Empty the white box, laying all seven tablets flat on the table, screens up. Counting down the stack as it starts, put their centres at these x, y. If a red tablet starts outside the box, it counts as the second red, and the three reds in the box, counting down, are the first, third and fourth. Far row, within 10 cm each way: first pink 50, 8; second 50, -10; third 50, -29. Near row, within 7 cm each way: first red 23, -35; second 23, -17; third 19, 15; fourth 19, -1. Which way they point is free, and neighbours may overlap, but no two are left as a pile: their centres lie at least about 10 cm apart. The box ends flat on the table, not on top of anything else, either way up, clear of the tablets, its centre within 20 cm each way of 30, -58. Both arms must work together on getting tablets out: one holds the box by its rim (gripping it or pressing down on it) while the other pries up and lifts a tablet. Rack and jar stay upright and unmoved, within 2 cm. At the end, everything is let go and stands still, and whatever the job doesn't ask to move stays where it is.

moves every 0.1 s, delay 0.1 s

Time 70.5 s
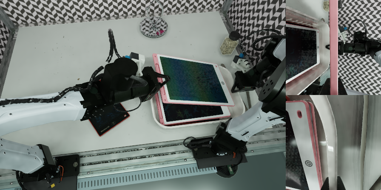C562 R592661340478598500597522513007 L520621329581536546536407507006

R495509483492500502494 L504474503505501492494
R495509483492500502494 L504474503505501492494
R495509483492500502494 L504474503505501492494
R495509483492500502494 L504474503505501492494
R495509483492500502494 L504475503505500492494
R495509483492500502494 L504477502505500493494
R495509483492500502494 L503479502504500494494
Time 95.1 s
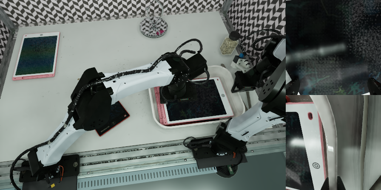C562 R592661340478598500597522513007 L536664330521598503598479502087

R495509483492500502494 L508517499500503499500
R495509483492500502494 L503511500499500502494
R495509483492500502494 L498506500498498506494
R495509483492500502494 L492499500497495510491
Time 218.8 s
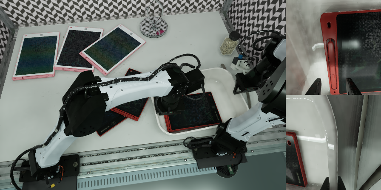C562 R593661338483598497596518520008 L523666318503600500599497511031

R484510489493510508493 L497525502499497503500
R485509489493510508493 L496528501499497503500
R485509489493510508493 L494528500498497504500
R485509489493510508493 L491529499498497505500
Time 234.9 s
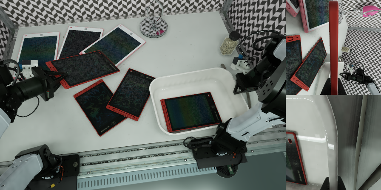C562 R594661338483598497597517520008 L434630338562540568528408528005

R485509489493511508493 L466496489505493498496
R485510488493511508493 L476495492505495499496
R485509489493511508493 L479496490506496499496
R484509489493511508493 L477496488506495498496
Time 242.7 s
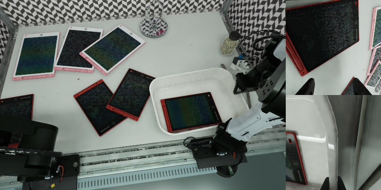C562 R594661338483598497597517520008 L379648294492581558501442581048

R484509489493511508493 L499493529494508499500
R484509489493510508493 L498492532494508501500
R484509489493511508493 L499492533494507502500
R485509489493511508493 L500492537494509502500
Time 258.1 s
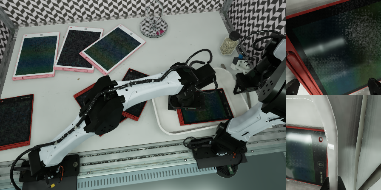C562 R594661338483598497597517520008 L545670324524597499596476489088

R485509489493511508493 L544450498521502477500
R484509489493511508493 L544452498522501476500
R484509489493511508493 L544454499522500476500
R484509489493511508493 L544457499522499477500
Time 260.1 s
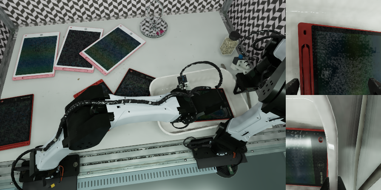C562 R594661338483598497597517520008 L545660325526582552593464510088

R484509489493511508493 L534450498503493466500
R485509489493511508493 L535450497504494466500
R485509489493511508493 L535449496504495467500
R484509489493511508493 L532450496502497465492
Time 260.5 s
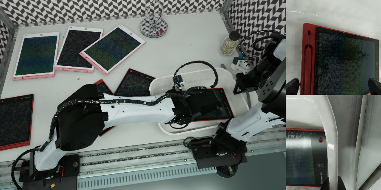C562 R594661338483598497597517520008 L545658326531578555587454516088

R484509489493511508493 L530450495501500462492
R484509489493511508493 L528450495500501460491
R485509489493511508493 L528450496499503459495
R485509489493511508493 L526452497499504460492
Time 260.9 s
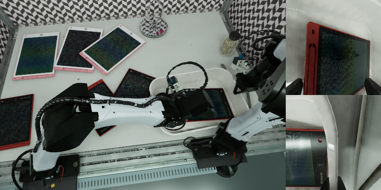C562 R594661338483598497597517520008 L544656325541573555580442517078

R484509489493511508493 L522456498499504462494
R484509489493511508493 L517459499499504465492
R484509489493511508493 L512462501499504467494
R484509489493511508493 L508464501499504468492
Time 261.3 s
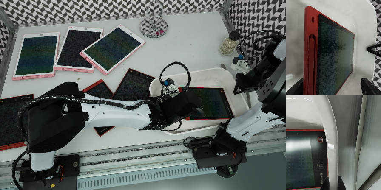C562 R594661338483598497597517520008 L545654323560563549566426515068

R485509489493511508493 L506465503500503469495
R484509489493511508493 L510475505502502475486
R484509489493511508493 L514483507503501480488
R484509489493511508493 L518491509504500483483
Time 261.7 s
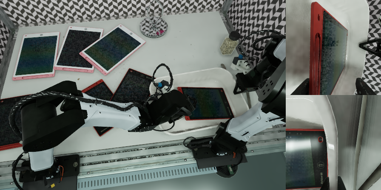C562 R594661338483598497597517520008 L545654323573552545551415514051

R484509489493511508493 L518506510504499487489
R484509489493511508493 L511510507504500490481
R484509489493511508493 L506503505504500491486
R484509489493511508493 L503490505505501490479
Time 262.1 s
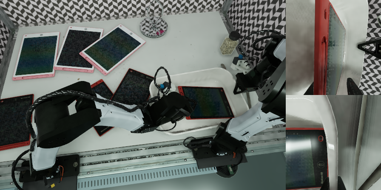C562 R594661338483598497597517520008 L548660324575548544548413513027

R485509489493511508493 L503486504506502489486
R484509489493511508493 L501489504506502491480
R484509489493511508493 L500492503505502492486
R484509489493511508493 L498499502503501496494
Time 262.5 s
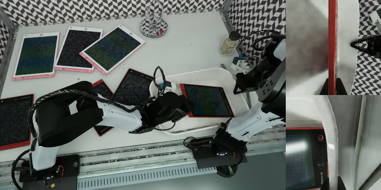C562 R594661338483598497597517520008 L549655325581538544540408507005

R484509489493511508493 L495507503
R484509489493511508493 L495488503502499498500
R484509489493511508493 L494469502503498496500
R484509489493511508493 L482451501503498495496
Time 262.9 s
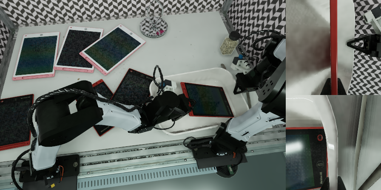C562 R594661338483598497597517520008 L549655325581538544540408506005

R484509489493511508493 L472433500503498493496
R484509489493511508493 L467419501504498490496
R484509489493511508493 L479432503504498489496
R484509489493511508493 L479437501504499490496
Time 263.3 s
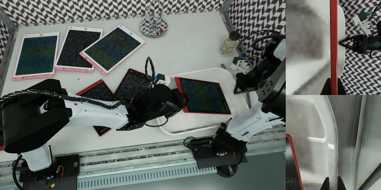C562 R594661338483599497597517520008 L540637324582536545537407506005

R484509489493511508493 L486463500502499494496
R484509489493511508493 L490478499501499497496
R484509489493511508493 L496482501502499495496
R484509489493511508493 L498484501502499495496
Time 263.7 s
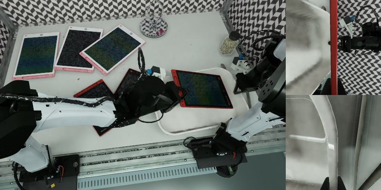C562 R594661338483599497597517520008 L537632324582536544537407506005

R484509489493511508493 L499481502503499493496
R484510489493511508493 L500480502503499493496
R484510488493511508493 L500478503504498492496
R484509489493511508493 L500478503504498492496
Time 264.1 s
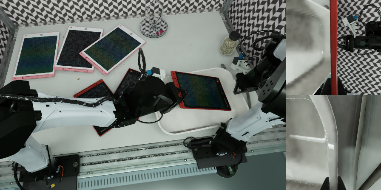C562 R594661338483599497597517520008 L536634323582538543539408507005

R484509489493511508493 L500478503504498492496
R484509489493511508493 L500478503504498492496
R484509489493511508493 L500478503504498492496
R484509489493511508493 L500478503504498492496
R484509489493511508493 L501477503504499492496
R484509489493511508493 L502476503504499492496
R484509489493511508493 L502479503503499493496
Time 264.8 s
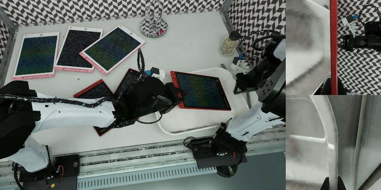C562 R594661338483599497597517520008 L536632323583536544537407506005

R484509489493511508493 L502485503502499495496
R484509489493511508493 L501488503502499496496
R484509489493511508493 L501488503502499496496
R484509489493511508493 L501488502502499496496
R484509489493511508493 L501488503502499496496
R484509489493511508493 L501488503502499496496
R484509489493511508493 L501488503502499496496
R484509489493511508493 L501488502502499496496
R484509489493511508493 L501488503502499496496
R484509489493511508493 L501489502502499496496
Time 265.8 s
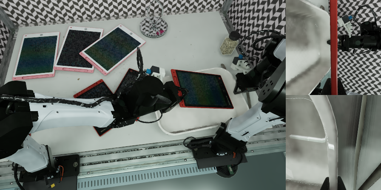C562 R594661338483599497597517520008 L536631323583534544536407505005

R484509489493511508493 L501490502502499496496
R484509489493511508493 L501491502501499497496
R484509489493511508493 L501492502501499497496
R484509489493511508493 L501493502501499497496
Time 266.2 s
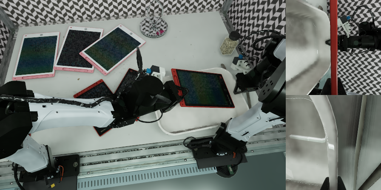C562 R594661338483599497597517520008 L536630323583533544535406505005

R484509489493511508493 L501493502501499497496
R484509489493511508493 L486489506501501498496
R484509489493511508493 L472486509502503498496
R484509489493511508493 L474487509502503498496
R484509489493511508493 L472489507501505498496
R484509489493511508493 L471497502500507500496
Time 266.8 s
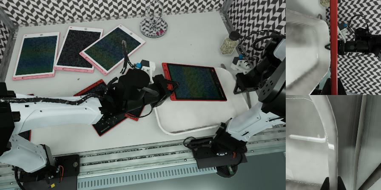C562 R594661338483599497597517520008 L528626328583530546533405504005

R484509489493511508493 L464504500500509502496
R484509489493511508493 L472503500500508501496
R494507493495507505493 L472501500500507501496
R503504497498504501493 L471502498500508501496
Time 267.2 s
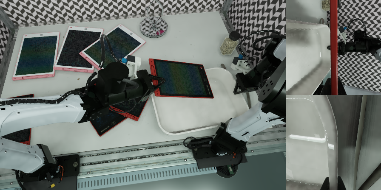C562 R594661338483598497597517520008 L515625331585530544532405502005

R512502501500501498493 L464504498499509502496
R512501502500500497493 L472503498499507501496
R513502501 L472504497499507501496
R513502501500503498493 L470507495499508502496
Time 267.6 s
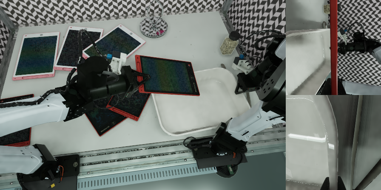C562 R595661339483599497596517521008 L504624333586530542532405501005

R514502500500504498493 L464509494498509503496
R512502501501504498493 L472507496499507502496
R511502501501504498493 L473506493499507502496
R512502502501505498493 L470509491498507502496
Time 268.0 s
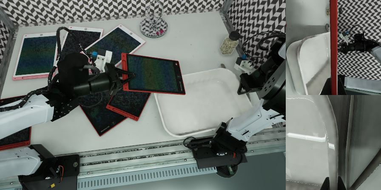C562 R598661338483599496596517522008 L491624334586530541533406499005

R513502502501505498493 L463511491497507502496
R511502503501505498493 L472509493497506502496
R509502503501505498493 L474510490497507502496
R507502504501505498493 L471512488496507502496
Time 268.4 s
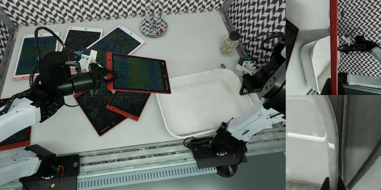C562 R600661337484599496596517522008 L480625335586530542534406498005

R507502504501505498493 L464512488496507501496
R506502504501505498493 L472510489496506501496
R506502504501505498493 L475511485495507501496
R506502505501505498493 L473513483495507500496
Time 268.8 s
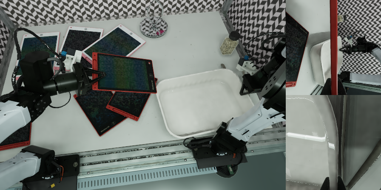C562 R600661337484599496596517522008 L467626334585532543536407498005

R506502504501505498493 L465513483495506500496
R506502504501505498493 L476511485495505499496
R506502504501505498493 L478511482494506498496
R506502504501505498493 L476509481495506497496
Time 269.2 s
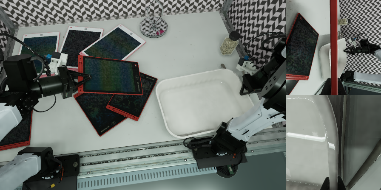C562 R600661337484599496596517522008 L456628334582534545538407500005

R506502504501505498493 L477506483495505497496
R506502504501505498493 L478503484496505496496
R506502504501505498493 L480501483497506495496
R506502504501505498493 L477502483496504494496
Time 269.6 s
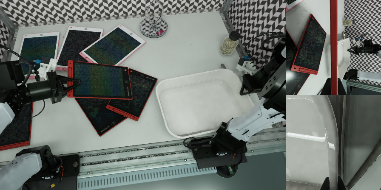C562 R600661337484599496596517522008 L444632331581536547540408502005

R506502504501505498493 L477502482496502494496
R506502504501505498493 L481501480497503493496
R506502504501505498493 L483499480497503492496
R506502504501505498493 L483498480497501491496
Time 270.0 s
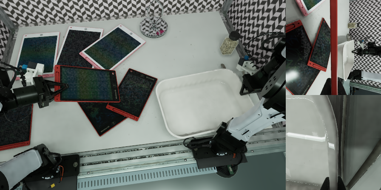C562 R600661337484599496596517522008 L434635329577539549542410505005

R506502504501505498493 L483497480498500490496
R506502504501505498493 L482497479498499490496
R506502504501505498493 L479498479498498490496
R506502504501505498493 L478501477498497490496
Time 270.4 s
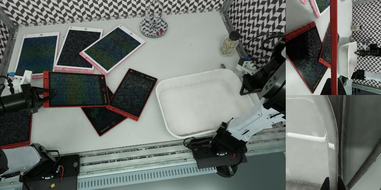C562 R600661337484599496596517522008 L422639324575539554542410507005

R506502504501505498493 L477504474497496491496
R506502504501505498493 L485502476497498491496
R506502504501505498493 L487504475497498491496
R506502504501505498493 L487507475497498490496
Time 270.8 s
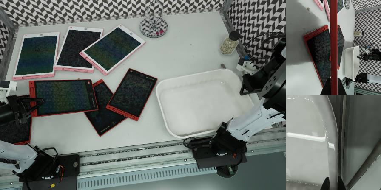C562 R600661337484599496596517522008 L412644318570540559544410508005

R506502504501505498493 L491506478496498488496
R506502504501505498493 L497508480496499488496
R506502504501505498493 L504509482496500487496
R506502504501505498493 L508510486496500487496
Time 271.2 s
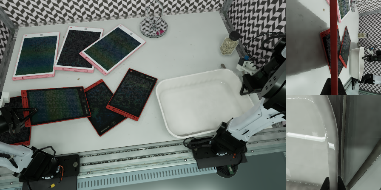C562 R600661337484599496596517522008 L406651313567541562545411510005

R506502504501505498493 L510510490496500486496
R506502504501505498493 L510511494497502489496
R506502504501505498493 L508513495498502492496
R506502504501505498493 L507512495497503497514
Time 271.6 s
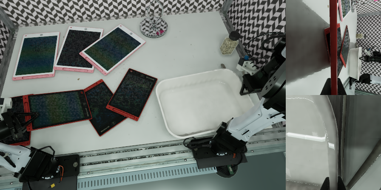C562 R600661337484599496596517522008 L406655311569536563537408513005

R506502504501505498493 L506511495497503503511
R506502504501505498493 L506509495495503506523
R506502504501505498493 L510502496494501503514
R506502504501505498493 L512502496491500503514
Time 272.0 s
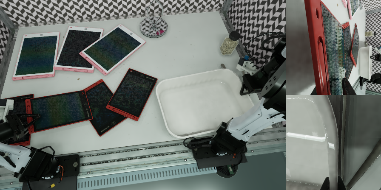C562 R600661337484599496596517522008 L404660311564546561550414511025

R506502504501505498493 L512505496489499503507
R506502504501505498493 L512508495488498504510
R506502504501505498493 L512510495488497505507
R505502504501505498493 L512513495488496506511
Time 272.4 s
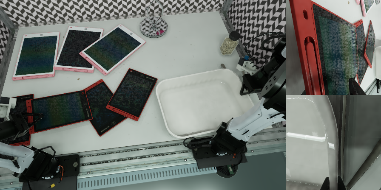C562 R600661337484599496596517522008 L404662311555559559565426514040

R506502504501505498493 L512515495488496506507
R506502504501505498493 L501511491489496502500
R506502504501505498493 L490507488490496497500
R506502504501505498493 L483503486491497494500
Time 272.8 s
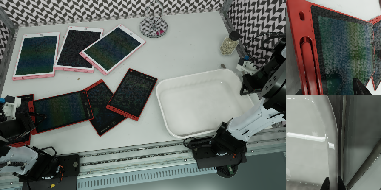C562 R600661337484599496596517522008 L402667310543572555576439520049

R505502504501505498493 L480500486493499493500
R506502504501505498493 L488490486495501493500
R505502504501505498493 L497484486495502492500
R505502504501505498493 L509485488495502490500
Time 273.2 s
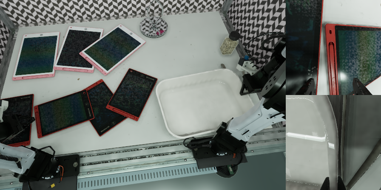C562 R600661337484599496596517522008 L390666308537575554579444524049

R506502504501505498493 L516482491495502489500
R505502504501505498493 L520481492496501488500
R505502504501505498493 L519478493496501489500
R506502504501505498493 L518479494496500489500
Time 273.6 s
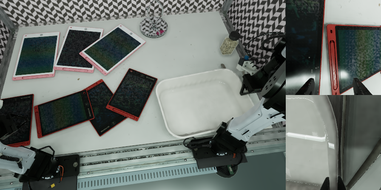C562 R600661337484599496596517522008 L389662307537576553580445524049

R505502504501505498493 L518482494496500488500
R505502504501505498493 L519484494496500487500
R505502504501505498493 L519485494496500487500
R505502504501505498493 L518485494496500488500
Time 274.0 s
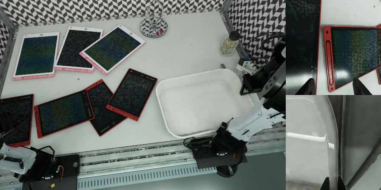C562 R600661337484599496596517522008 L389658306537577553580445524049

R505502504501505498493 L517484495497500489500
R506502504501505498493 L517487495497500489500
R506502504501505498493 L517490495497500489500
R505502504501505498493 L517493495497500488500
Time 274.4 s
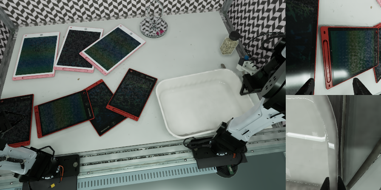C562 R600661337484599496596517522008 L389656306537577552580445524049

R505502504501505498493 L516494495497500489500
R505502504501505498493 L516494496497500489500
R505502504501505498493 L516494496497499489500
R505502504501505498493 L515494496497499489500
R505502504501505498493 L515494496497499489500
R505502504501505498493 L516494496497499489500
R505502504501505498493 L516494496497499489500
R505502504501505498493 L516494496497499489500
R505502504501505498493 L516494496497499489500
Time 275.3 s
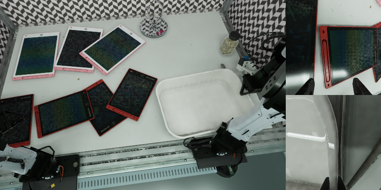C562 R600661337484599496596517522008 L390656306537577552580445524049

R505502504501505498493 L516495496497499489500
R506502504501505498493 L514495496497499489500
R505502504501505498493 L514495497497499490500
R505502504501505498493 L513495497497499490500
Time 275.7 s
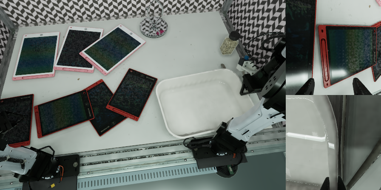C562 R600661337484599496596517522008 L390655306538577552580444524049

R505502504501505498493 L513495497497499490500
R505502504501505498493 L512495497497499490500
R505502504501505498493 L512495497497499490500
R505502504501505498493 L512495497497499490500
R505502504501505498493 L513496497497499490500
R505502504501505498493 L513496496497499490500
R505502504501505498493 L513496496497499490500
R505502504501505498493 L513496497497499490500
R505502504501505498493 L513496497497499490500
R503500502500503499514 L513489497497499490500
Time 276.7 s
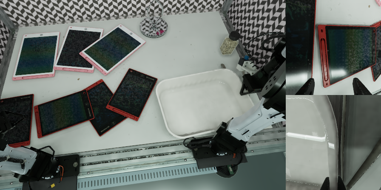C562 R600661337484599496596517522008 L390655306538576552580444524049

R500499500500500500507 L512481496497499490500
R497498500500500502522 L512475497497499490500
R481496499501502511515 L514472496497499491500
R473494499502503515520 L516471496497499490500
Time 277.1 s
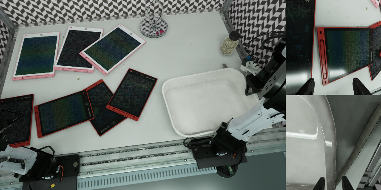C562 R609662338501600495597501525032 L389650306537577552580445524049

R468493499502504518511 L517472495497499489500
R468481501505504519510 L517472495497499488500
R467470501507504520505 L517472495497499488500
R465459502510504521510 L517479495497499488500
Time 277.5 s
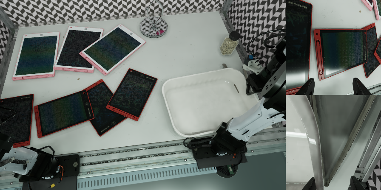C562 R611660338503600495597498526045 L389644306537577552580445524049

R463451503513503522508 L517486496497499489500
R459455503513502523500 L517492496497499489500
R454460504513502524507 L515493497497499490500
R449468504512501526507 L514494497497499490500
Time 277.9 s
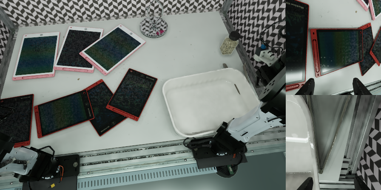C562 R615647340505600503597494525055 L390641306538577552580444524049

R449471505511501526500 L513494497498499490500
R451472506511501525500 L512494497498499491500
R452475505511502524500 L512494497498499491500
R453481503510502524500 L513494498498499491500
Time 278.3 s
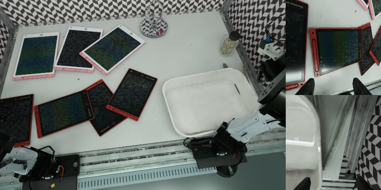C562 R613640342503600509596495527060 L390641306538576552579444524049

R453483503510502523500 L513494498498499491500
R453484505510502523500 L513494497498499491500
R453483507510501523500 L512494497498499491500
R453482508511501523500 L512494497498499491500
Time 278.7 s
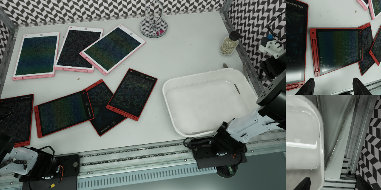C562 R612637343501599512596496526060 L390641306538576552579444524049

R454482508511502522500 L513495498498499491500
R454483507510502522500 L513495498498499491500
R455485505509502522500 L512495498498499491500
R455487505508502523500 L512495497498499491500
